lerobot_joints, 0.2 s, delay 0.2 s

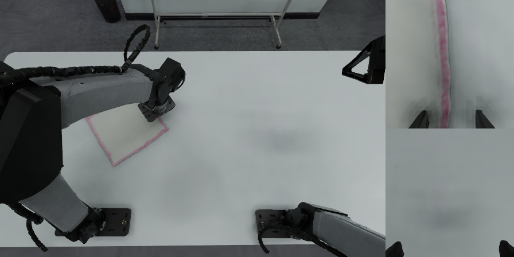R joints -12 76 99 -83 -5 -11, 274 -322 321, 50 -1 -86, 0 -100 1, 93. L joints -31 113 72 -41 -19 -67, 353 134 20, 27 21 -94, 61 -79 0, 46. Camera 61 3 557, 39 0 -92, 1 -100 0
{"right_j1.pos": -12.2, "right_j2.pos": 75.9, "right_j3.pos": 99.0, "right_j4.pos": -83.2, "right_j5.pos": -5.2, "right_j6.pos": -10.5, "right_grip.pos": 100, "left_j1.pos": -30.7, "left_j2.pos": 113.1, "left_j3.pos": 72.1, "left_j4.pos": -41.4, "left_j5.pos": -18.5, "left_j6.pos": -66.8, "left_grip.pos": 50}

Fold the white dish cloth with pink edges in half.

{"right_j1.pos": -12.2, "right_j2.pos": 75.9, "right_j3.pos": 99.0, "right_j4.pos": -83.2, "right_j5.pos": -5.2, "right_j6.pos": -10.5, "right_grip.pos": 100, "left_j1.pos": -30.0, "left_j2.pos": 114.1, "left_j3.pos": 71.2, "left_j4.pos": -39.6, "left_j5.pos": -18.3, "left_j6.pos": -66.2, "left_grip.pos": 43}
